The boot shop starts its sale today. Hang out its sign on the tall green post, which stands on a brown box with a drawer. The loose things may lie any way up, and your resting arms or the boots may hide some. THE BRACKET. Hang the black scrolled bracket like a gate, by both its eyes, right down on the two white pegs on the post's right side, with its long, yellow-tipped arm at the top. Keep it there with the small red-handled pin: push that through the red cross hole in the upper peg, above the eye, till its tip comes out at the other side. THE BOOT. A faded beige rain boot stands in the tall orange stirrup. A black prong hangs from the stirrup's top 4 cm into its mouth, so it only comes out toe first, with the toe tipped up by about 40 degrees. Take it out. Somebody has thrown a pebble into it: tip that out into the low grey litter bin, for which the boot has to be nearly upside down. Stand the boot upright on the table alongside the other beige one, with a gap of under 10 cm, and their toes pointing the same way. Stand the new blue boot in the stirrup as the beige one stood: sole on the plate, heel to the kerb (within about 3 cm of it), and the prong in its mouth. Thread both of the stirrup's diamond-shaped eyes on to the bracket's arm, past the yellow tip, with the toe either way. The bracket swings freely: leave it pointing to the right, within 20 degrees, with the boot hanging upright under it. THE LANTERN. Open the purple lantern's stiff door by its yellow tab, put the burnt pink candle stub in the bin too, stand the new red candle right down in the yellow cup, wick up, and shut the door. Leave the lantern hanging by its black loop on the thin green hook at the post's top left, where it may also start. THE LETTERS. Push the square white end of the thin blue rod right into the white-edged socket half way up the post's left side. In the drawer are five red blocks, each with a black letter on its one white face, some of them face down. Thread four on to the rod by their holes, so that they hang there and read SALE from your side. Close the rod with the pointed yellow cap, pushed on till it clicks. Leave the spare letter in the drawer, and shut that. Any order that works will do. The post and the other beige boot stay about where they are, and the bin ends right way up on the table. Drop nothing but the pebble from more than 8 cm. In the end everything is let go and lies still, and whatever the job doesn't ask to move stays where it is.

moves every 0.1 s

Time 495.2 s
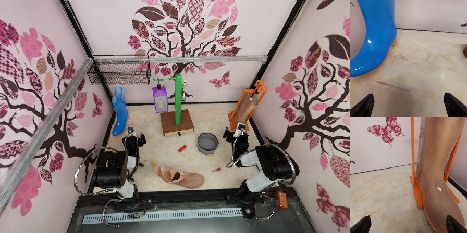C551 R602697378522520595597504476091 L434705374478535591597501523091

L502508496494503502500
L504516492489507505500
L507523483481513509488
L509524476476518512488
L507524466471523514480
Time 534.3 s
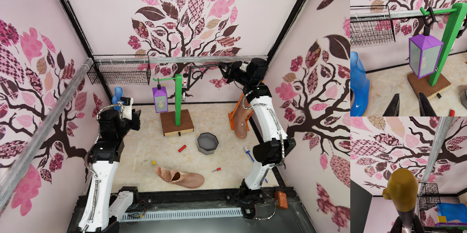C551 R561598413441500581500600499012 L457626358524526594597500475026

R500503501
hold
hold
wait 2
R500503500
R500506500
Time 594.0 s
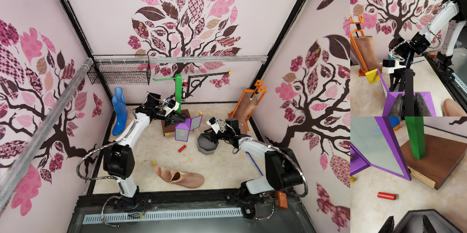C551 R547690365421545542555520581032 L516645358598514484484501401018

R472423461534477531500 L498494492493504497490
R464427463532475526500 L499494493496503497490
R461442471526477519500 L500496496497502498490
R460456474520479515500 L500499497
R471474483512486510500
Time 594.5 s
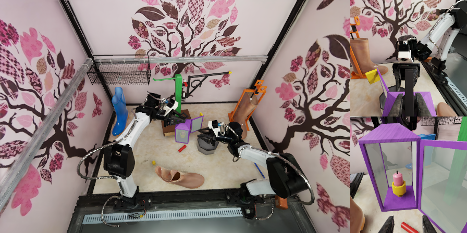C551 R534672353404510525526506596032 L516643356598510480481496402018

R480485490507491506500
R490486496505496504500 L500502500
R495487499505499503500
R497488501504500503500
R498489501504500502500
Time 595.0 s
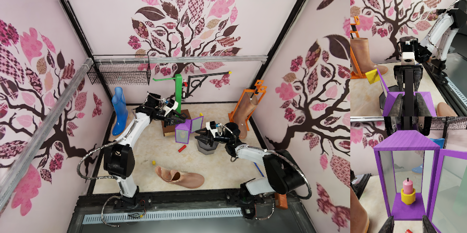C551 R531671351402507520520504598032 L516643356598510480481496402018

R498490501504500502500
R498491501503500502500
R498492501503500502500
R499494501
R500496501
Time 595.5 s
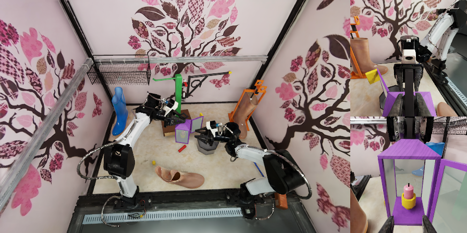C551 R531669351402505519519502598032 L516644356598510480481496402018

hold
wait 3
R498501503499502499500
R495502505499503499500
R487503506498503498500
R482505508497503497500
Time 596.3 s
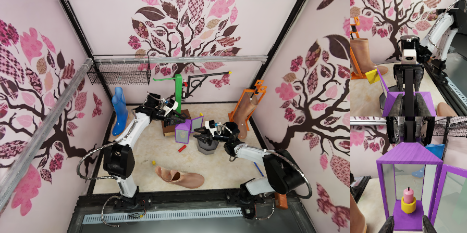C551 R528668351402505519519501598032 L516643356598510480481497402018

R476507510496503497500
R473507510496503496500
R473507509497503497500
R475506508498503497500
R480506508499502498500
